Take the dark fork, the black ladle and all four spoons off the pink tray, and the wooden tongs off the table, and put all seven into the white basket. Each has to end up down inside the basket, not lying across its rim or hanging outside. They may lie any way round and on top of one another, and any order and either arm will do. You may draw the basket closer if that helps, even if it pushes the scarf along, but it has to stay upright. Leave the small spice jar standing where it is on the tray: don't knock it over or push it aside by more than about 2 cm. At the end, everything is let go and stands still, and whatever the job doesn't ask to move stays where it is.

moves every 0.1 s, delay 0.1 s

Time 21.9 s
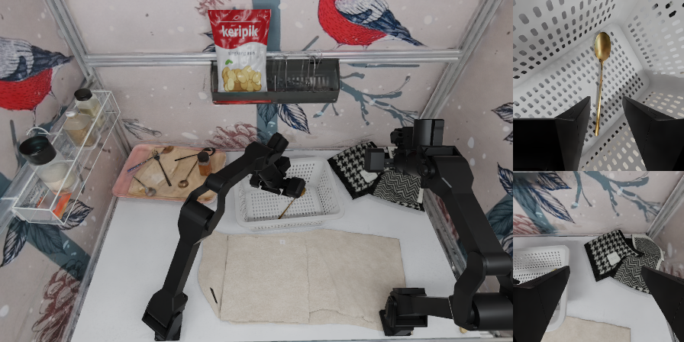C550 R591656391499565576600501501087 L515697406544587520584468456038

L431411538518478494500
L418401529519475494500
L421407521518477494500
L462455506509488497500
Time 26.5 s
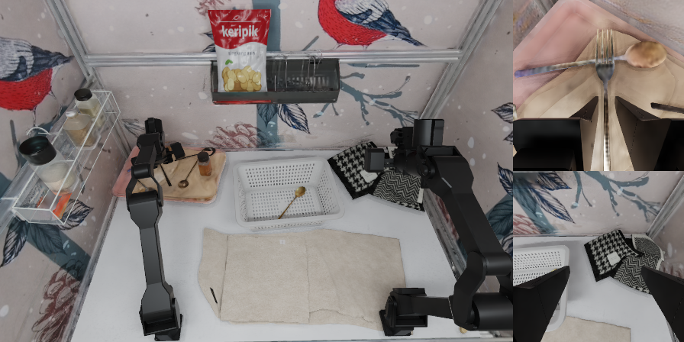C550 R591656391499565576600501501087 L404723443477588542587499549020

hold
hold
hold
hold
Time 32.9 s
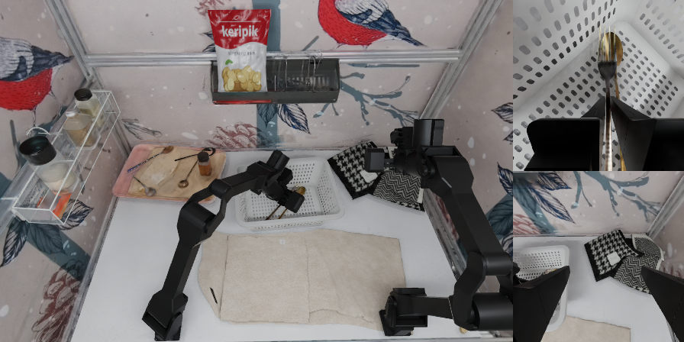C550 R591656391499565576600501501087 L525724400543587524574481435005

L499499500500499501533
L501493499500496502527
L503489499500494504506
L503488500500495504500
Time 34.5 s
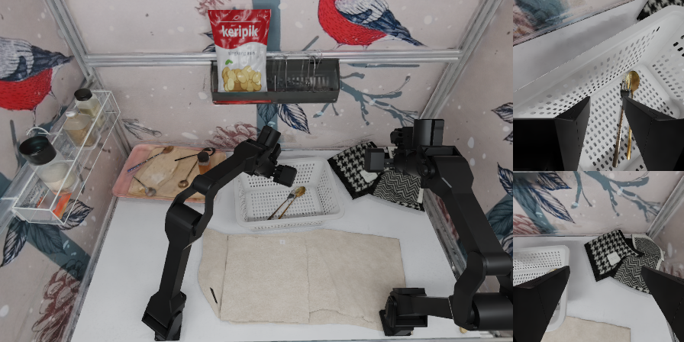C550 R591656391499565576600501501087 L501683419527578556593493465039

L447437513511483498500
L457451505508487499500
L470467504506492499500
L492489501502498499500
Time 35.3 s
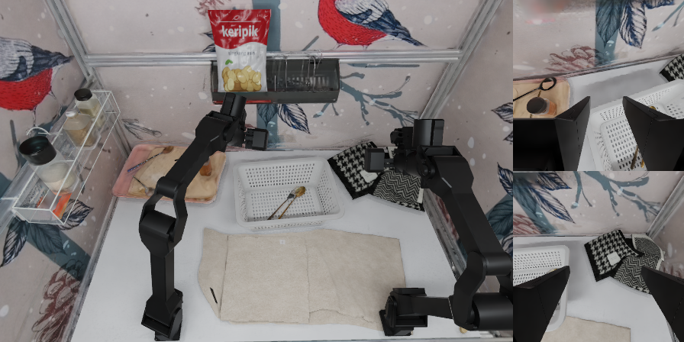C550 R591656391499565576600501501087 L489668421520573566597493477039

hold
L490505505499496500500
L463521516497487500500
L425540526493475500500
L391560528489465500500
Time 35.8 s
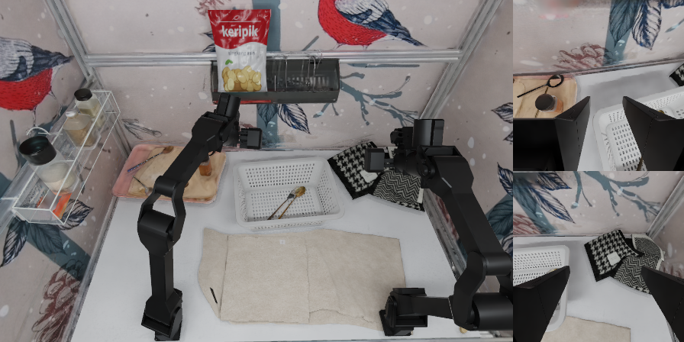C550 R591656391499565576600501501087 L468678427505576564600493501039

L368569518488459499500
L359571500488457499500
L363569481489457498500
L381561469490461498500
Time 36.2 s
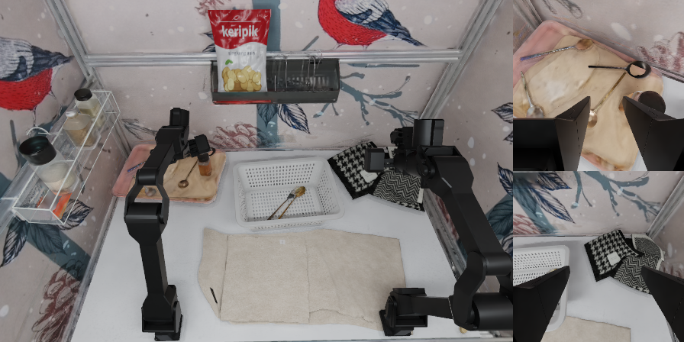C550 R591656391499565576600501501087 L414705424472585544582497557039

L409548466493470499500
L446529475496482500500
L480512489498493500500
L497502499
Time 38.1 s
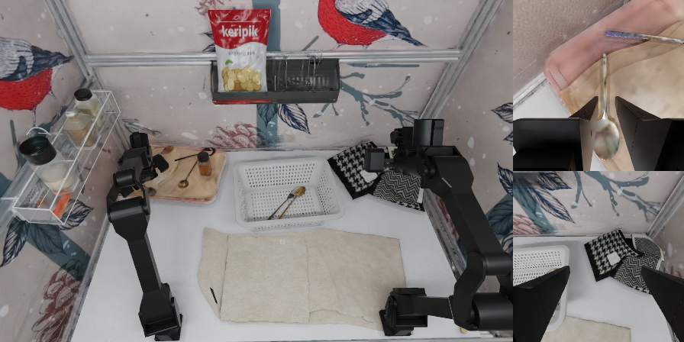C550 R591656391499565576600501501087 L393719417464588532566500575020

L499504501
L498505501
L499505502
L499505501
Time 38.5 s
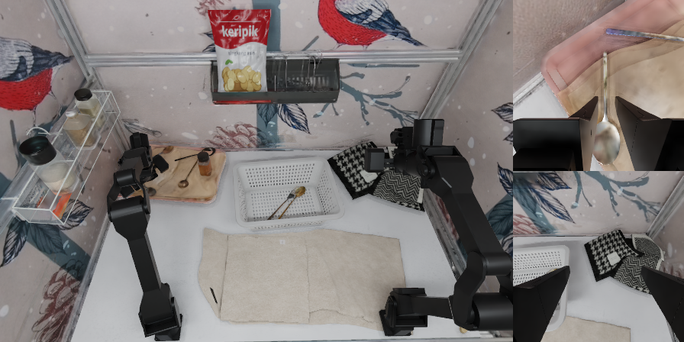C550 R591656391499565576600501501087 L393721417464588531566500575020

L499504501
L499504501
L499503501
L500503500
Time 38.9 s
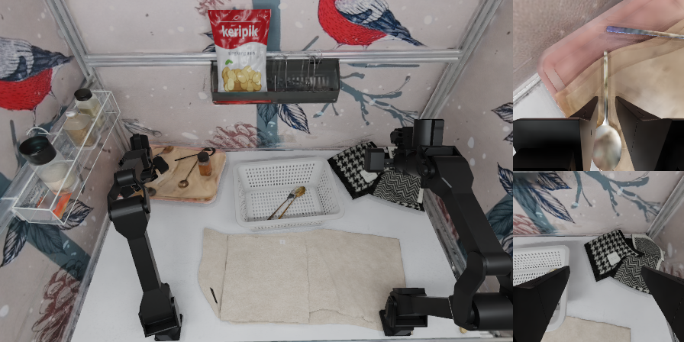C550 R591656391499565576600501501087 L392722418464588531565500576020

L500504501
L500505500
L500504500
L500502499
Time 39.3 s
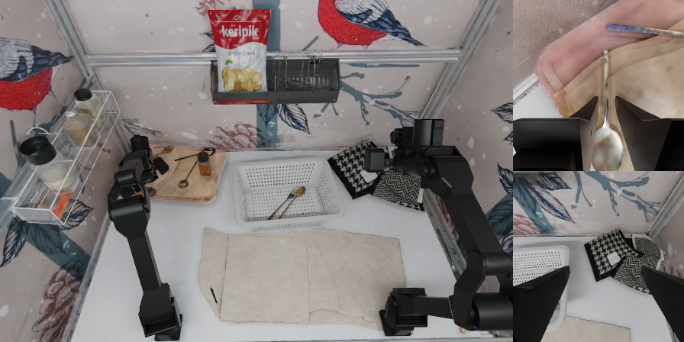C550 R591656391499565576600501501087 L392724418464588531565500576020

hold
hold
hold
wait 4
L501500501501500500480
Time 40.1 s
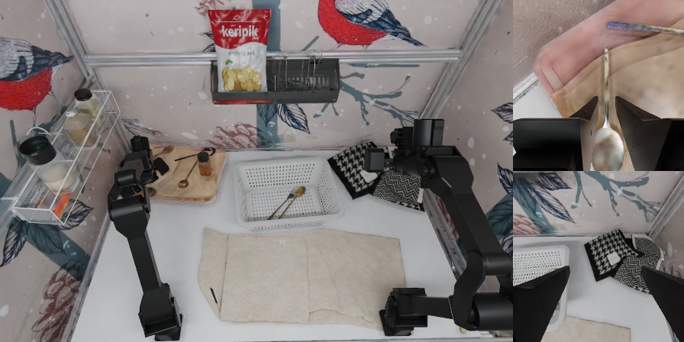C550 R591656391499565576600501501087 L392724418464588531565500576020

L500500500501499500480
L500497500500500501493
L499494499500500500495
L502489499499499501495
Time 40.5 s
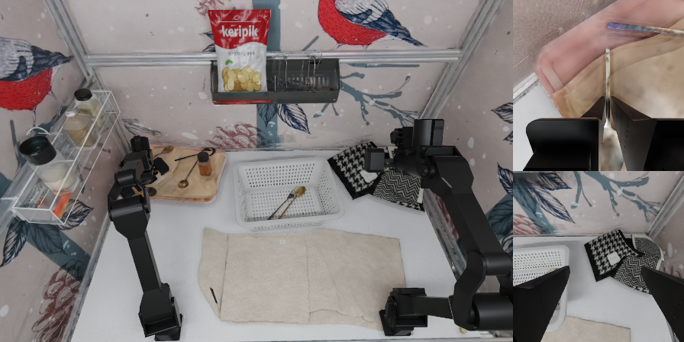C550 R591656391499565576600501501087 L392723417464588531565500576005

L503485499499499502495
L504485498499499503495
L504486497500498503495
L504489498
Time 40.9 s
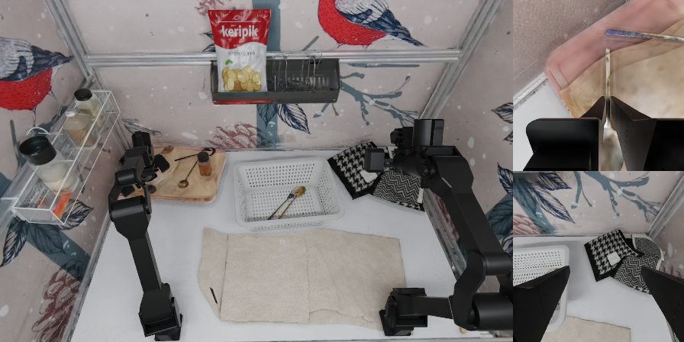C550 R591656391499565576600501501087 L394717416460587529564504576005

L501494499
L500498500
hold
hold
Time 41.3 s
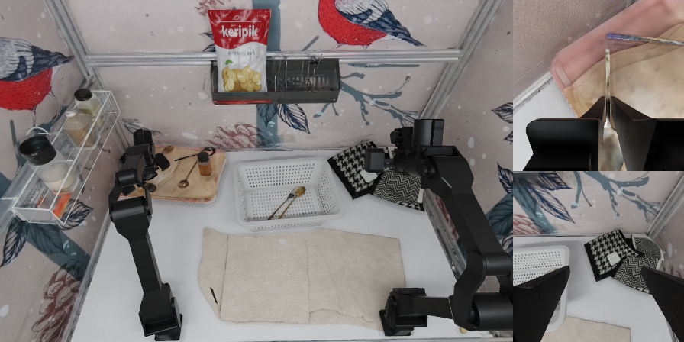C550 R591656391499565576600501501087 L394716416460587529564504577005

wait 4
L508497503500502500495
L530489509501508500495
L561478515502515499495
L590468516503522498495
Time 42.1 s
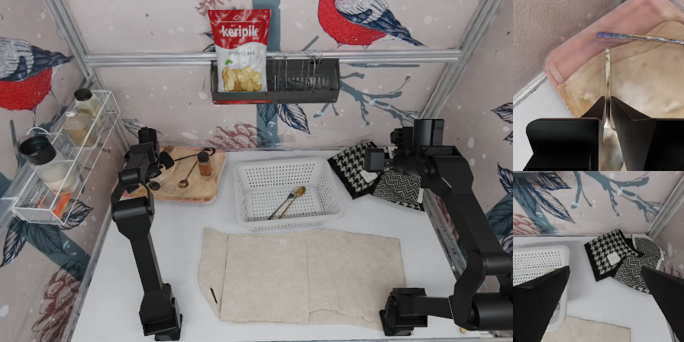C550 R591656391499565576600501501087 L405712420463586534571502571005

L611460509504528498495
L625455497505532497495
L630453482505534496495
L628453466504534496495
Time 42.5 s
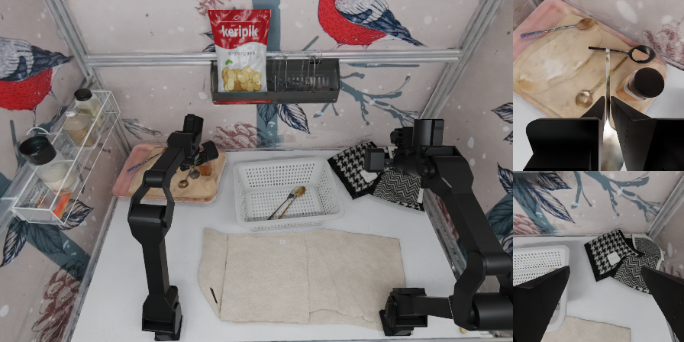C550 R591656391499565576600501501087 L460692419489585552596494529005

L617456453504533496495
L600461446503530496495
L579468446503526497495
L556475455502519498495
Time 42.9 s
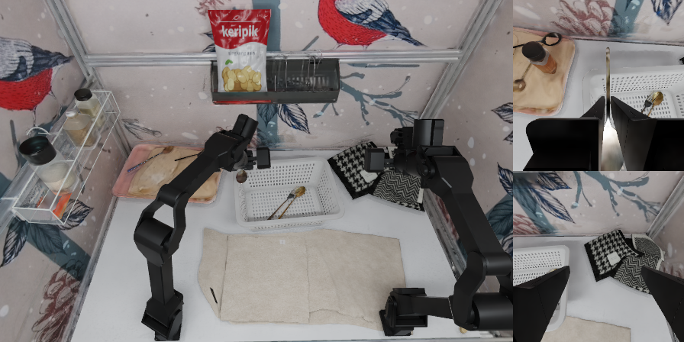C550 R591656391499565576600501501087 L498677399515582555599489490005

L532486471501512499495
L512494488500505499495
L502500498
L499500501
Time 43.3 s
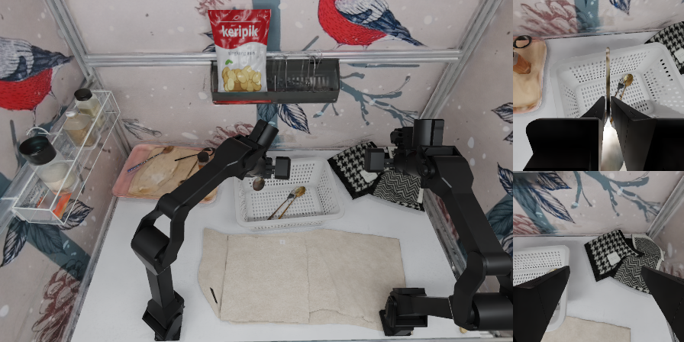C550 R591656391499565576600501501087 L503675394520582554598487483005

hold
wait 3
L507510503
L521535512498501502495
L537567517496502505495
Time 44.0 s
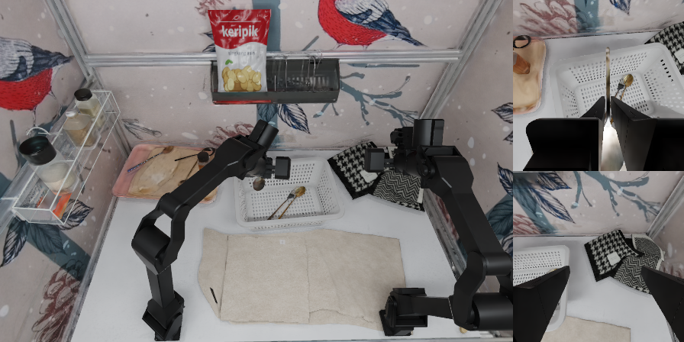C550 R591656391499565576600501501087 L508683397519583553598489481005

L545592517495503507495
L543600510494503507495
L534590502495503506495
L520560498497501504495
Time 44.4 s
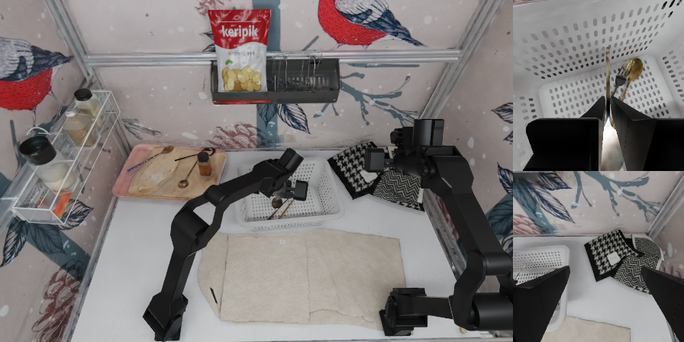C550 R591656391499565576600501501087 L522717399514588546597496478005

L507525499
L501503500
hold
hold
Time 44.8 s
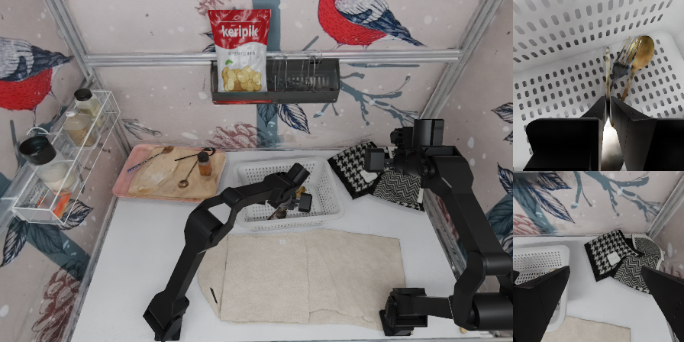C550 R591656391499565576600501501087 L524724399513588545598497478005

hold
hold
L500499501500500500533
L501499500500501500533
L501492500500502500527
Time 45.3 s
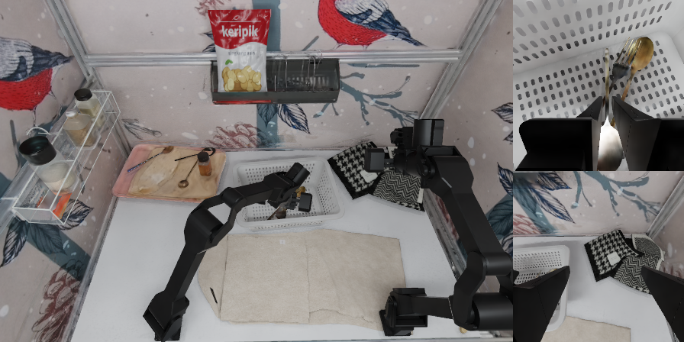C550 R591656391499565576600501501087 L524723399513588545598497478032

L502487500500503499505
L502489500
L501495501
hold
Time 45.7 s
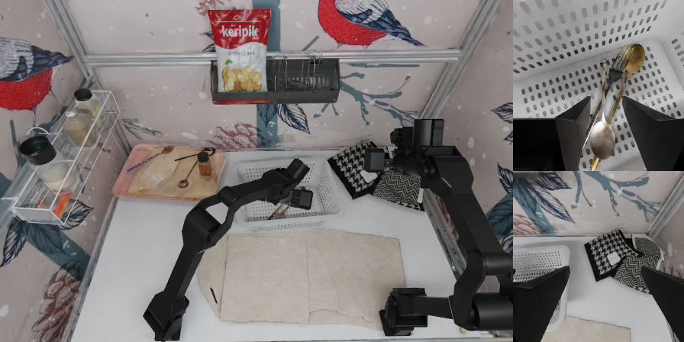C550 R591656391499565576600501501087 L524720399515588545597496476038

hold
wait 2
L494486506501501498500
L478448520504504493500
L456405531509508487500
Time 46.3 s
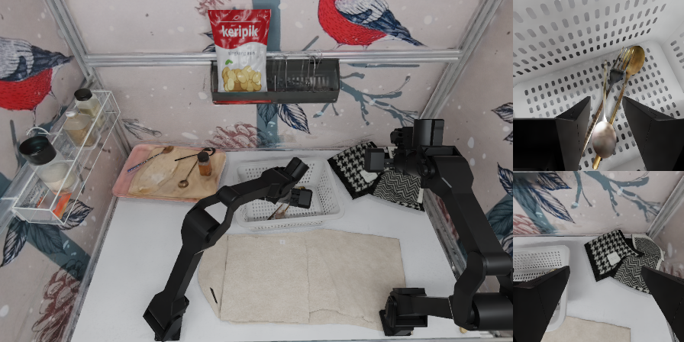C550 R591656391499565576600501501087 L519707404522586547596491472038

L439379529515510485500
L438387515518509488500
L456423503514507494500
L482468499506503498500
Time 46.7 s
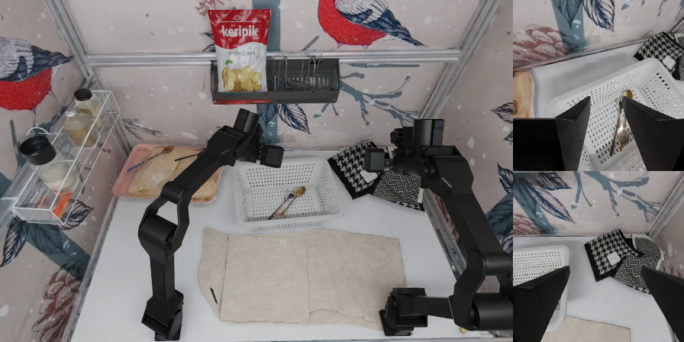C550 R591656391499565576600501501087 L500670412539571559590484460038

L497495499
hold
hold
hold
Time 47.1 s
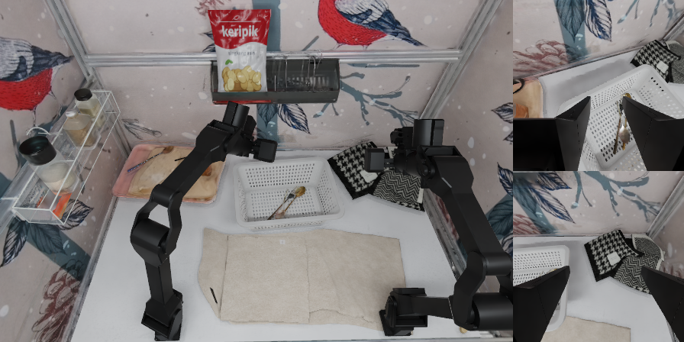C550 R591656391499565576600501501087 L499669412540570559590483459038

L494504508500499499500
L479513531499495497500
L456527557498490494500
L431541576498486492500
L410550579499485490500
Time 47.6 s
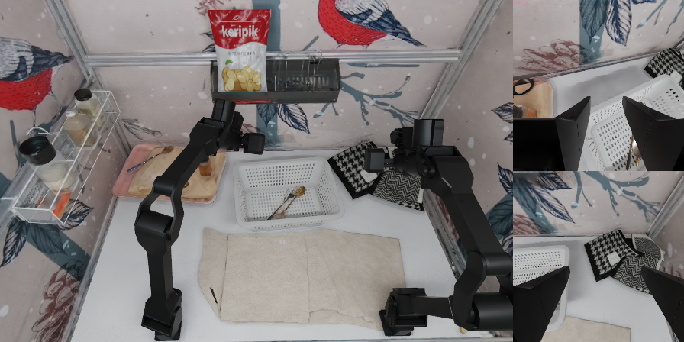C550 R591656391499565576600501501087 L478682434537569563593474474038

L397554571499484490500
L395553555500485491500
L410544536501488492500
L442529519501493495500
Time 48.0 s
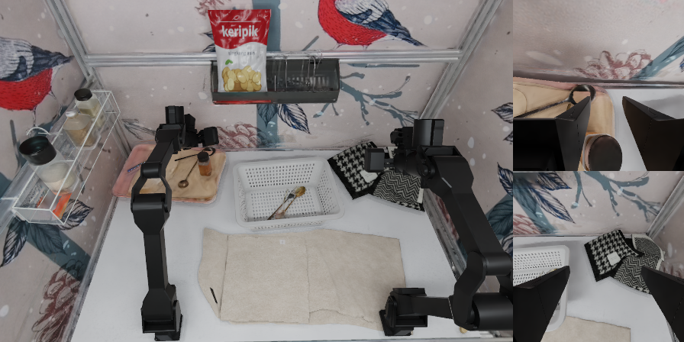C550 R591656391499565576600501501087 L439702453531565570593463493038

L477510507501498498500
L497502501
L502498500
hold
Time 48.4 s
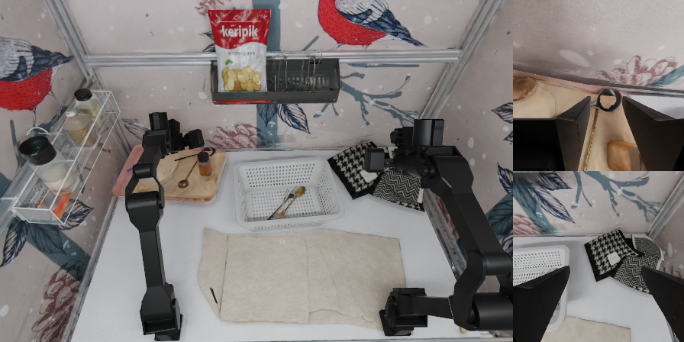C550 R591656391499565576600501501087 L437704454532564570592461493038

hold
L499500501500500501500
L493501501501501504500
L485502501502503508500
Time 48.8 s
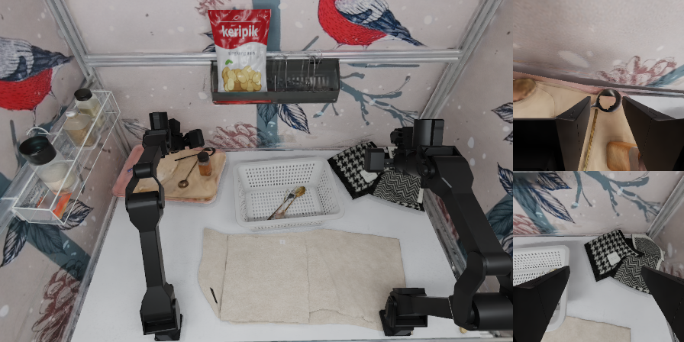C550 R591656391499565576600501501087 L436703454531564570593463492038

L477506501502505511500
L472508501503507514500
L467510500503508516500
L465511500503509518500
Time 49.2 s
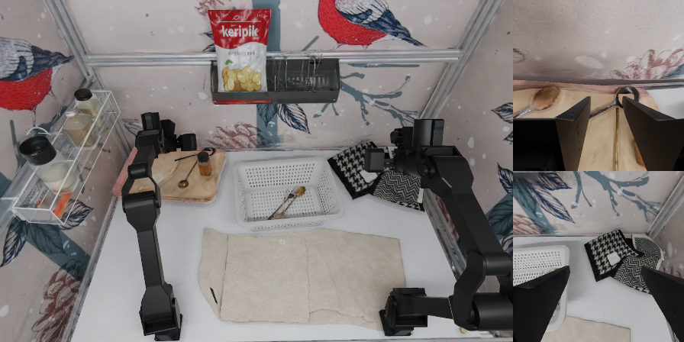C550 R591656391499565576600501501087 L425706455527566570596480482038

L463510499502510519500
L461510497502510519500
L462511496502510518500
L464510496502510518500
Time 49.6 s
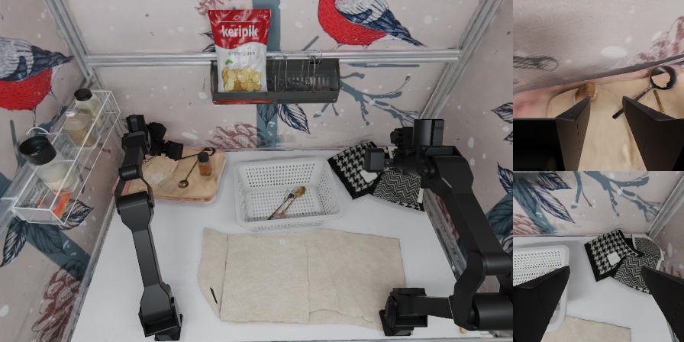C550 R591656391499565576600501501087 L410710453520570568594505467038

L466509495501510517500
L470509494500509514500
L475507495500507512500
L481506496500506509500
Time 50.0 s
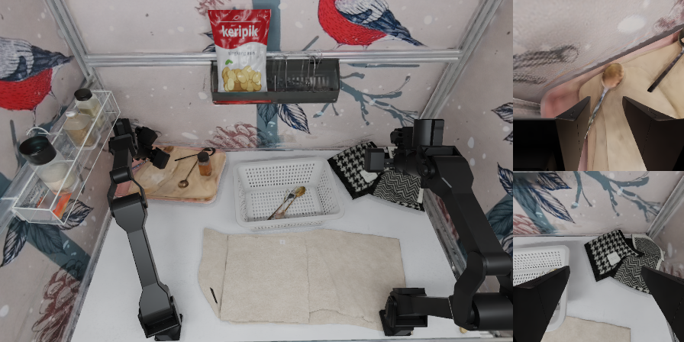C550 R591656391499565576600501501087 L396714451515573566585525454038

L489504498500504505500
L496502499
hold
hold
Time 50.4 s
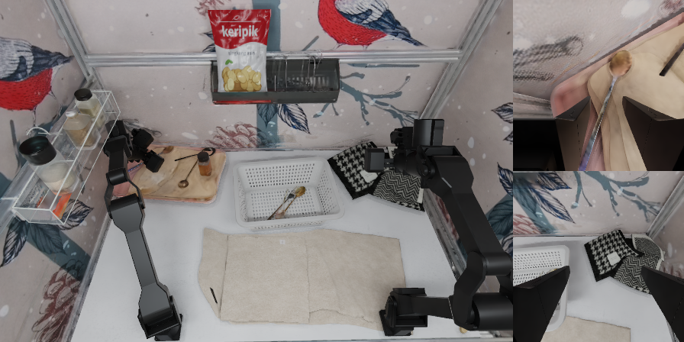C550 R591656391499565576600501501087 L395714450514574566583527451038

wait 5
L501503503500500500489
L503505505500500501489
L503506506
L503505506501501501500
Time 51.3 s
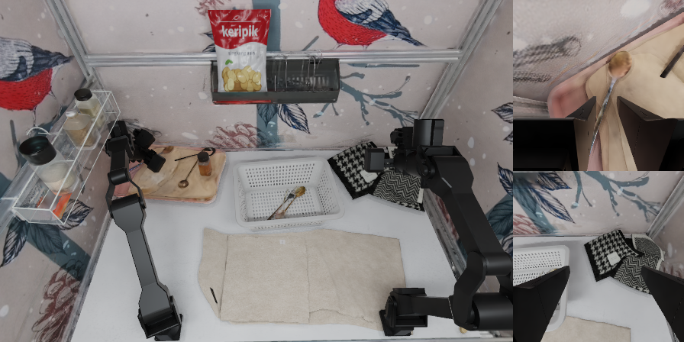C550 R591656391499565576600501501087 L396716452514574566583528451028

L503505505
L500504503
L500504503
L501504503
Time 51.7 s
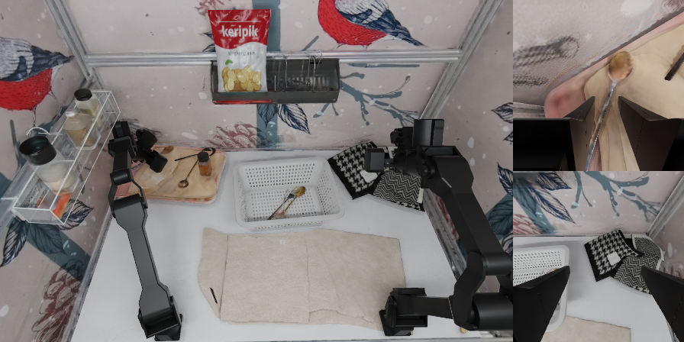C550 R591656391499565576600501501087 L396718453514573566583528451027

L502504502
L501504502
L501505502
L501505502500501500500
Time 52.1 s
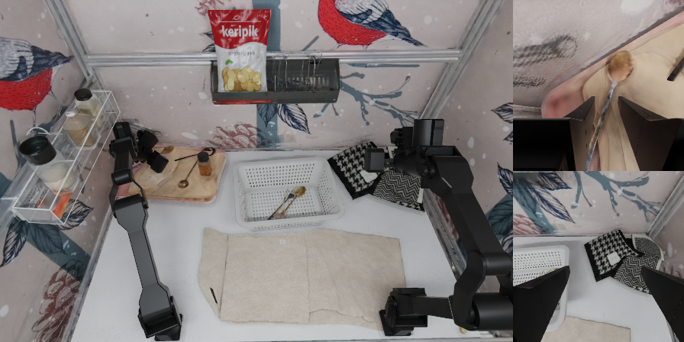C550 R591656391499565576600501501087 L397720454514574566582528451027

L501503502
L501503502
L500504502
L500505501
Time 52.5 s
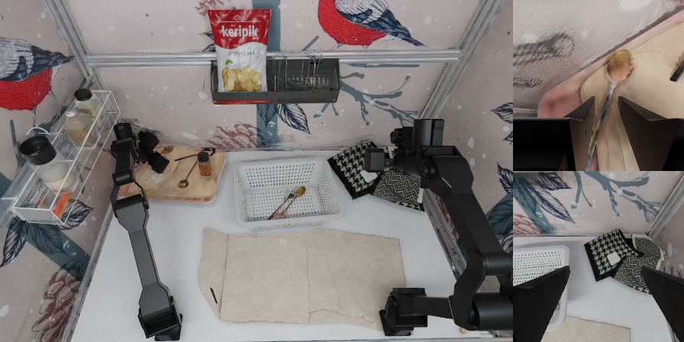C550 R591656391499565576600501501087 L397721455515573566582528450027

L499504501
L501504500
L500504500
L500504499
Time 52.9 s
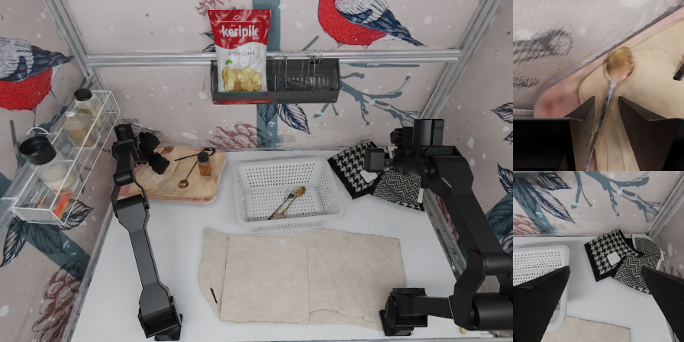C550 R591656391499565576600501501087 L397723455515573567582528450027

hold
L500502499
L501502500
hold
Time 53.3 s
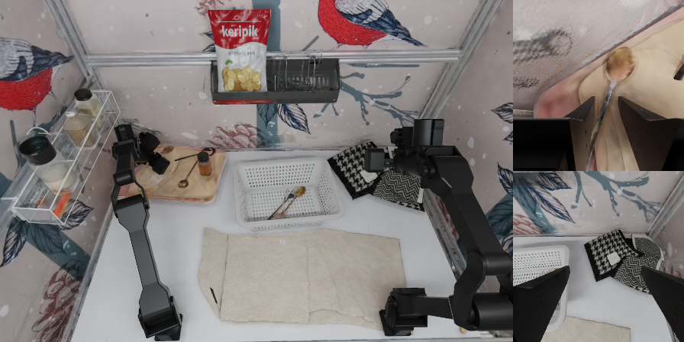C550 R591656391499565576600501501087 L397723455515573567582528450027

L500503500500500500472
L500504500500500500472
L500504500500500500487
L500503499499500500495
